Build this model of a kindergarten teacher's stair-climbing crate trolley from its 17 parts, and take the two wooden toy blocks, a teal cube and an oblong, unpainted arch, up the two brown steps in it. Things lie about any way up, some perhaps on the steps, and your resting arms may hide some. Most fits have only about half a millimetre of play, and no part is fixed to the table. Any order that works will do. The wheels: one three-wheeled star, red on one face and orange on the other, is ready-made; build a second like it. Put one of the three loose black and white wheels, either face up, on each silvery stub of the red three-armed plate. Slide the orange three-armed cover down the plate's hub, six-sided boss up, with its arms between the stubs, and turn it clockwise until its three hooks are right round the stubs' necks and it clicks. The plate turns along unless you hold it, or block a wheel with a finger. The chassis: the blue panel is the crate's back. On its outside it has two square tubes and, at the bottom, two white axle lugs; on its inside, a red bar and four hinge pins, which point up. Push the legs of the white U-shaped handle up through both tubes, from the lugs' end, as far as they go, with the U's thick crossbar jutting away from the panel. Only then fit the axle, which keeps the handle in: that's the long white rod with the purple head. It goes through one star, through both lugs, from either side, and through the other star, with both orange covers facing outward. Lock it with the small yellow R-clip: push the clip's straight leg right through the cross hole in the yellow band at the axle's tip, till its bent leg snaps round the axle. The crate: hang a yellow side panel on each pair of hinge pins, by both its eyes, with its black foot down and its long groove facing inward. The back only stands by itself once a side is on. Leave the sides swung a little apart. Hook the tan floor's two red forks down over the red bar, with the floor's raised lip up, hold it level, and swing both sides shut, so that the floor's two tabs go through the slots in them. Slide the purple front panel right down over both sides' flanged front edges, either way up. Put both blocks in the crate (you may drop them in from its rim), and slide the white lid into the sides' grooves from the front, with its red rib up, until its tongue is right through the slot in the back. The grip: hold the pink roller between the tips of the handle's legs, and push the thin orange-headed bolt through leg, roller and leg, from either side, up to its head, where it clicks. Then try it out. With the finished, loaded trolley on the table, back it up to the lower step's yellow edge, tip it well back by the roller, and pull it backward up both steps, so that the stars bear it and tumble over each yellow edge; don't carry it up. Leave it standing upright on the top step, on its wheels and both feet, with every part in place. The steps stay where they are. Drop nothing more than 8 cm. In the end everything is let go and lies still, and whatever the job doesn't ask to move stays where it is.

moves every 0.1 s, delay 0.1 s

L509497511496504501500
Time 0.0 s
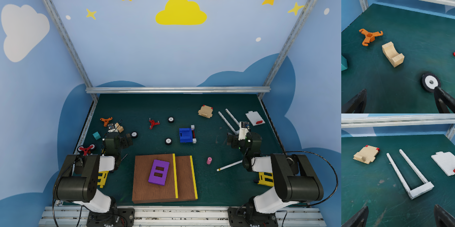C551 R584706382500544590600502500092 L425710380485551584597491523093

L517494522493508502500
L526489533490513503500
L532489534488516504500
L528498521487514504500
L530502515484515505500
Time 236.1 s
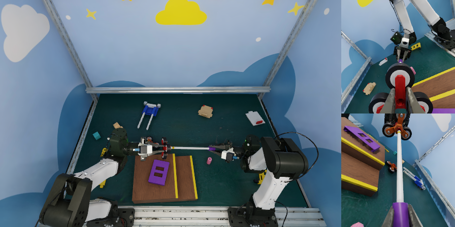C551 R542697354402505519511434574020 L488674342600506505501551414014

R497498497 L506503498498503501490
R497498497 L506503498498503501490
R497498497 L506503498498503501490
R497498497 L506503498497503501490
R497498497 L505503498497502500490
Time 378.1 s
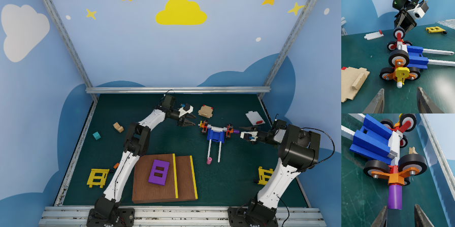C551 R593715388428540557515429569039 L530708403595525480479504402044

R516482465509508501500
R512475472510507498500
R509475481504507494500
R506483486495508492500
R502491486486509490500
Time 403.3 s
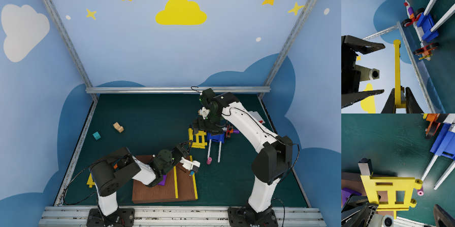C551 R533682365479597508598520508091 L520688358570505571474594520012

R518486523533502494500
R519486521533504493500
R519483520534505494500
R519481518535506494500
R520480516535506495500
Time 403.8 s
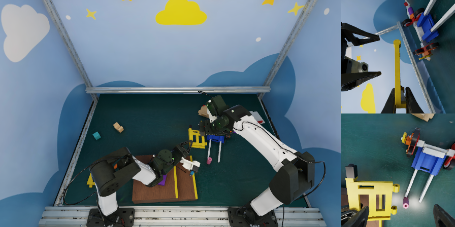C551 R543680367488591540599508510091 L520688358570505571474594520012

R521480514535508495500
R522479512536509496500
R523482510536510497494
R523483508536511498494
R522489512536513499487
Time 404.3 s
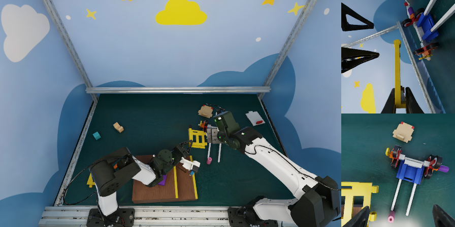C551 R552681364498575566600498505086 L520688358570505571474594520012

R520493516536514500491
R518503522534515501486
R515507525533515502490
R511501525530513504494
R508502525527511505489
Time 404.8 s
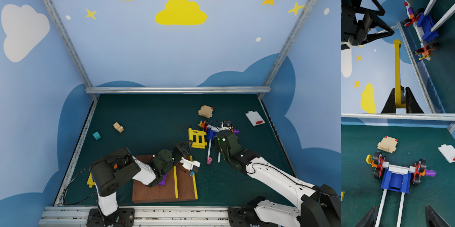C551 R560694366511556582599492493068 L520688358570505571474594520012

R507503524526510506489
R508510522524510506494
R507500517521509506500
R508495515520508506487
R508491515520507507487
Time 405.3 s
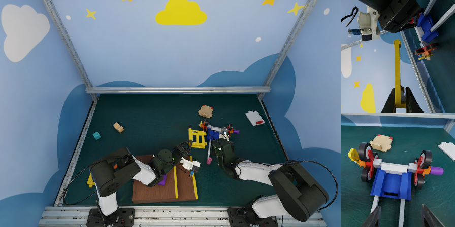C551 R561706371514547587599493487052 L520688358570505571473594520012

R510499511517506506493
R511502507514506505500
R508494507515505505500
R505487508515505505500
R505487506513504505485
